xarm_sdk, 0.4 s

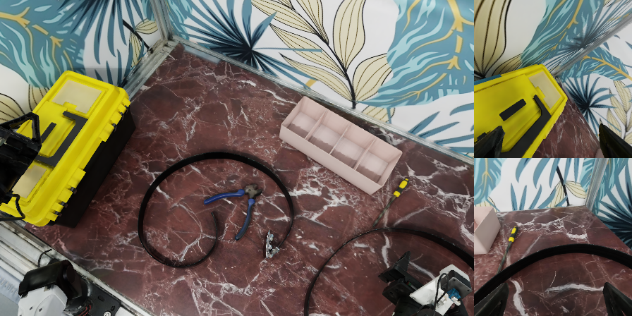R 385 -326 103, 91 -23 -33, -23 -97 5, 93. L 213 454 272, 83 47 -29, 53 -51 68, 93. Camera 166 -20 748, 36 21 -91, 48 -88 -1
right.set_servo_cartesian([385.4, -325.7, 103.1, 171.7, -70.5, -5.6])
right.set_gripper_position(850)
left.set_servo_cartesian([213.5, 453.8, 271.9, 113.3, -42.5, 103.2])
left.set_gripper_position(850)

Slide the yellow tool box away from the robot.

left.set_servo_cartesian([159.5, 455.2, 276.2, 113.9, -29.0, 111.4])
